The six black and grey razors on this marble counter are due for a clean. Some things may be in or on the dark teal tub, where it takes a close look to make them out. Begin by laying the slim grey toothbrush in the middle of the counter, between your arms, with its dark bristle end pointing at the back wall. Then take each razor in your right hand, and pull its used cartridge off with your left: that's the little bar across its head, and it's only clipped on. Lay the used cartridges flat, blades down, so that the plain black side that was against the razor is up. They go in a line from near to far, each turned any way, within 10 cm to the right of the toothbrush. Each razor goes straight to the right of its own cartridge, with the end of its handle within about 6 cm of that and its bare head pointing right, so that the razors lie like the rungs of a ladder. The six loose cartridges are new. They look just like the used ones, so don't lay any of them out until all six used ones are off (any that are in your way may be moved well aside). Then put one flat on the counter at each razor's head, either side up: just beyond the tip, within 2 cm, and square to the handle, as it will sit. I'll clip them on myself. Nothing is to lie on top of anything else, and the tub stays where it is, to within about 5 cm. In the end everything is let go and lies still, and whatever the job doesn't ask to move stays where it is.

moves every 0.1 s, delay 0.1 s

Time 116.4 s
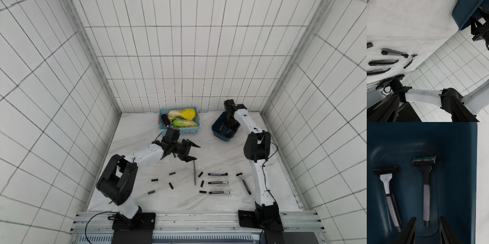C549 R584711416517596522573502432031 L522684355587549507532434569062

R499519503498500502500
R498518502497500502500
R498514501497500502500
R497510501497500503500
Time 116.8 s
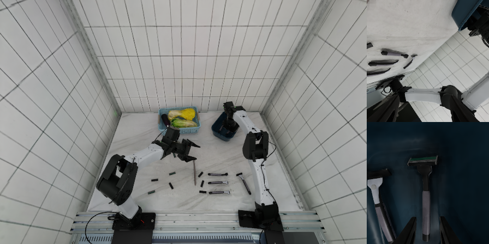C549 R584717418518596520573501432031 L522684355587549507531434569062

R497505499498500503500
R497506497497500502500
R497509495496500502500
R497508496496500502500
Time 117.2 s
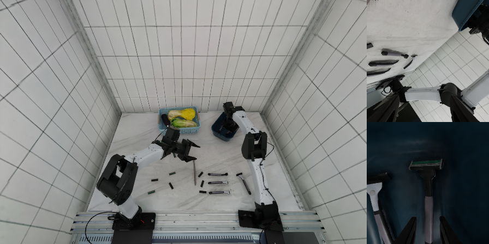C549 R584718418517596520573501431031 L522685355587549507532435569062

R497508495496500502500
R497506495496500502500
R497504495497500502500
R497503496498500502500
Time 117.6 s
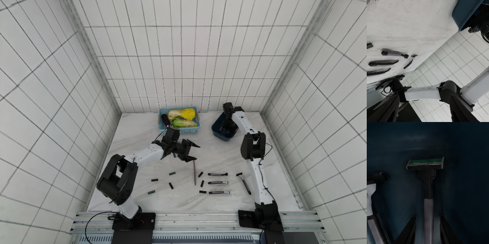C549 R584720418518597518573499431031 L522685355587549507532435569062

R497503495497500502500
R497503495497500502500
R497502495498500502500
R497503495498500502500
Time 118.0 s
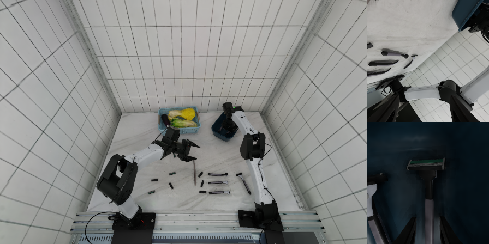C549 R584720418517597518573499431031 L522685355587549507532435569062

R497503495
R497500497
R498500497
R498500497
R498500497
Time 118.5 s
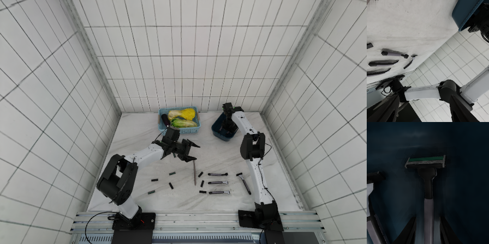C549 R584721418517597517573499432031 L522685355587549507532435569062

R498500497
R499500497
R499500497499500501469
R500500498499500501469
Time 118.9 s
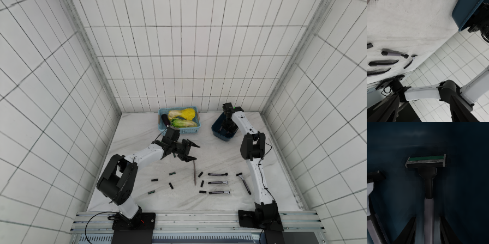C549 R584721418517597516573499432022 L522685355587549507532435569062

R499500500500500501488
R499499501500500500489
R499499501500500500489
R499499501500500500489
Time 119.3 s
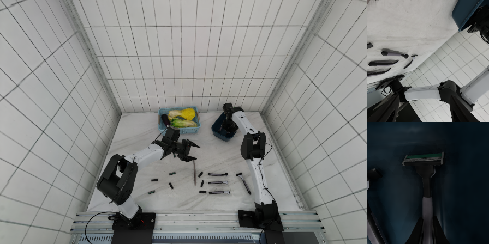C549 R584721417516598516573499432012 L522685355587549507532435569062

R500499502
R501500503
R501500505
R501500505
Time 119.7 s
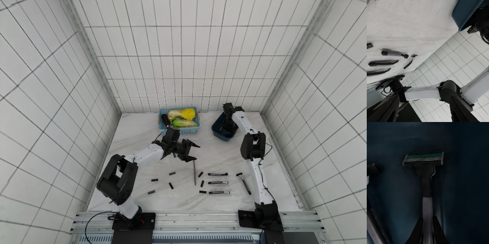C549 R583721416514598514573499432012 L522685355587549507532435569062

R501500504
R502500502
R502500501
R502500501
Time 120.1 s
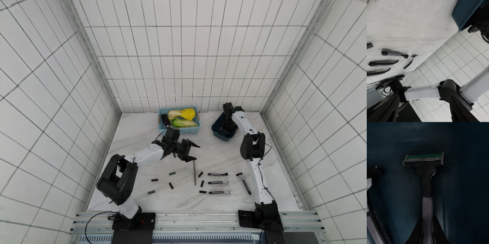C549 R583721417514598515573500432012 L522685355587549507532435569062

hold
hold
hold
hold
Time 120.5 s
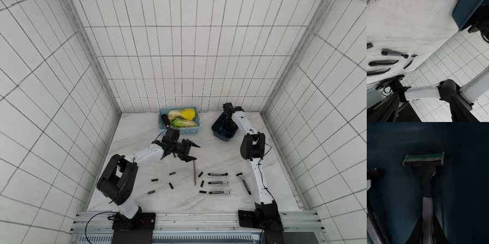C549 R583721417516598515573499432012 L522685355587549507532435569062

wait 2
R499497500501500500490
R497493501502499500490
R495481503505499501490
R494468505507499501490
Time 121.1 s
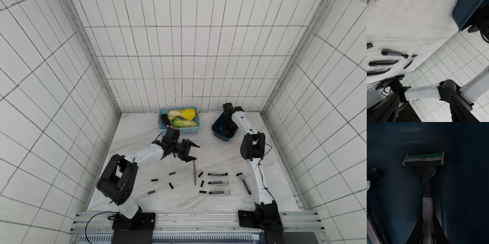C549 R584721417516597516573499431012 L522685355587549507532435569062

R494454506510499502490
R493440508513499502490
R492431509515499502490
R490427508518500503490
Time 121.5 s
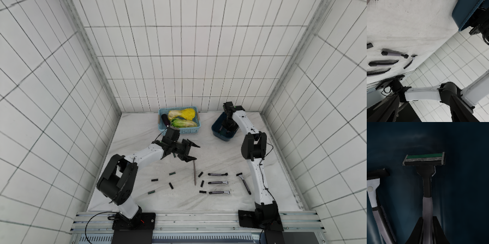C549 R583715418516597519573502432012 L522685355587549507532435569062

R489430506519501504490
R490443505516502504490
R485447509520503507490
R480451510522504510490
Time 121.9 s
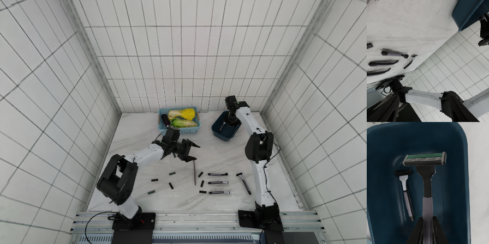C549 R581699419513593533571514431012 L522685355587549507532435569062

R474456505525504514490
R467452508529504517490
R463451506532503520490
R461449508534503521490
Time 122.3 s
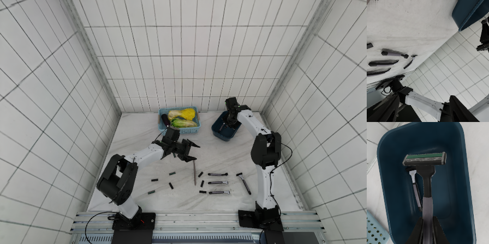C549 R575695414507589545566530431012 L522685355587549507532435569062

R460451502534502523490
R460451499534501524490
R459451494533500525490
R458450491533500526490
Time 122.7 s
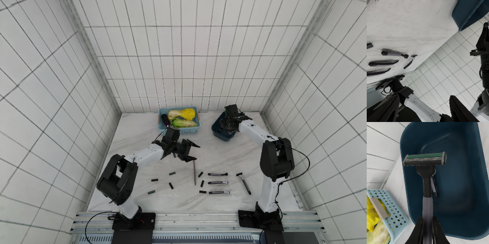C549 R566692407496578563556554437012 L522685355587549507532435569062

R458449488532499526490
R459450484531498527490
R468452493526498522490
R470452490525497522490 L499499502501500498500
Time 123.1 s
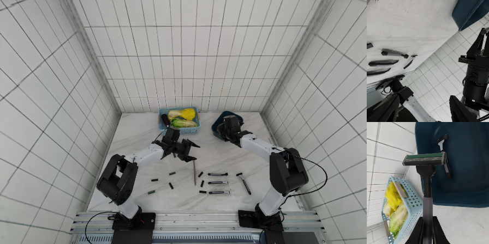C549 R557689398483563576544574449012 L522685355587549507532435569062

R470452486524497523490 L499498504502500496500
R473457483521496521490 L500497504502500496500
R472456479521495522490 L499497507504501493500
R472454477522495524490 L499496508505502490500
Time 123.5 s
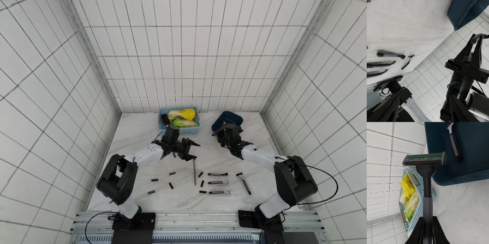C549 R551686392474550583532585459012 L523683357588546509529431566062

R476458478520495521490 L499498507504502490500
R476457475519495523490 L501496509506503488500
R477454473520495525490 L504492511509504486500
R480456474518495522490 L503491510509503487500
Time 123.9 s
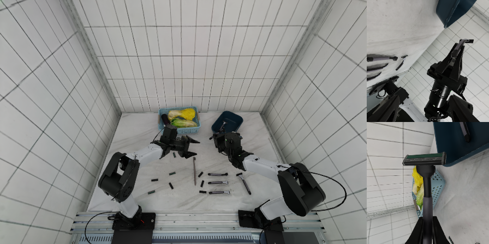C549 R545684382465537586518593468012 L523681362593536511523423560062

R482456471518494523490 L508489512510504486500
R484454469518495525490 L514486514512505485500
R487458472516495523490 L514488512511505486500
R489459473515495522490 L522484514512506485500
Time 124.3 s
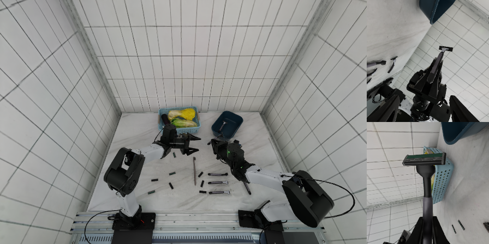C549 R541681370456524586503597475012 L526681367596524512515416553062

R492458477515496521490 L527477515514506484500
R493461477514496519490 L529475515515506485500
R494463482512496516490 L528479508513506487500
R496465489511497514490 L523483503511505488500
